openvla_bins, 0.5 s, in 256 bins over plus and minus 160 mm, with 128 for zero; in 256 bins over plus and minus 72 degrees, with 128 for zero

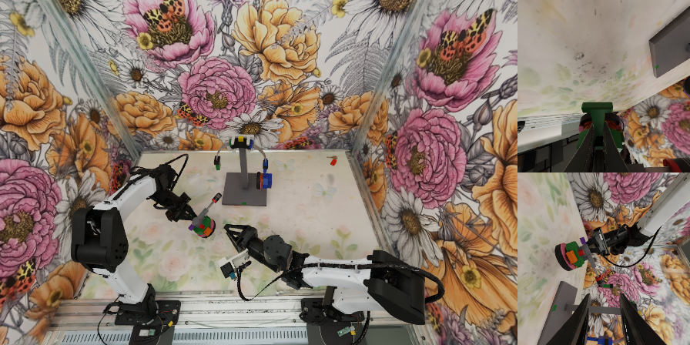R -91 185 726, -82 -39 41, -5 -68 -74, 40. L -242 169 863, 57 61 55, 63 -76 19, 11. Camera 887, 0 -64 -77

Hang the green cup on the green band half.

133 113 130 129 128 135 107 138 89 137 171 175 145 0
